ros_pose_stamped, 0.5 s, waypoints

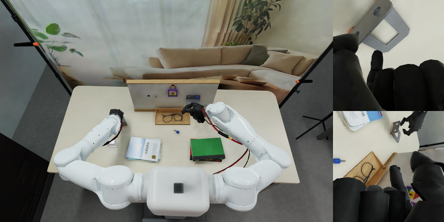R 460 -41 276, 6 100 -5, -47 7 88, 27, tips -8 -136 190, -5 -168 190, -20 -127 109, -5 -129 101, 11 -124 92. L 507 371 79, 2 -19 -98, 88 46 -7, 26, tips -24 120 189, -26 154 184, -34 122 110, -15 126 104, -3 128 97. Camera -146 24 1277, 52 2 -85, 1 -100 -2
right_pose: {position: {x: 0.4599, y: -0.0415, z: 0.2756}, orientation: {x: -0.159, y: 0.708, z: 0.662, w: 0.188}}
right_gripper: {position: 0.0269}
right_thumb: {thumb_x: -0.0078, thumb_y: -0.1360, thumb_z: 0.1903}
right_index: {index_x: -0.0047, index_y: -0.1678, index_z: 0.1895}
right_middle: {middle_x: -0.0198, middle_y: -0.1271, middle_z: 0.1094}
right_ring: {ring_x: -0.0049, ring_y: -0.1290, ring_z: 0.1009}
right_little: {little_x: 0.0110, little_y: -0.1242, little_z: 0.0923}
left_pose: {position: {x: 0.5069, y: 0.3707, z: 0.0787}, orientation: {x: 0.514, y: 0.853, z: -0.076, w: 0.056}}
left_gripper: {position: 0.0259}
left_thumb: {thumb_x: -0.0241, thumb_y: 0.1196, thumb_z: 0.1890}
left_index: {index_x: -0.0258, index_y: 0.1539, index_z: 0.1841}
left_middle: {middle_x: -0.0336, middle_y: 0.1224, middle_z: 0.1099}
left_ring: {ring_x: -0.0148, ring_y: 0.1259, ring_z: 0.1043}
left_little: {little_x: -0.0029, little_y: 0.1284, little_z: 0.0972}

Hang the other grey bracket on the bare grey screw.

right_pose: {position: {x: 0.4602, y: -0.0428, z: 0.2748}, orientation: {x: -0.161, y: 0.711, z: 0.658, w: 0.188}}
right_gripper: {position: 0.0302}
right_thumb: {thumb_x: -0.0073, thumb_y: -0.1365, thumb_z: 0.1900}
right_index: {index_x: -0.0043, index_y: -0.1671, index_z: 0.1891}
left_pose: {position: {x: 0.5002, y: 0.3732, z: 0.0365}, orientation: {x: 0.511, y: 0.855, z: -0.077, w: 0.056}}
left_gripper: {position: 0.0298}
left_thumb: {thumb_x: -0.0240, thumb_y: 0.1197, thumb_z: 0.1890}
left_index: {index_x: -0.0257, index_y: 0.1538, index_z: 0.1840}
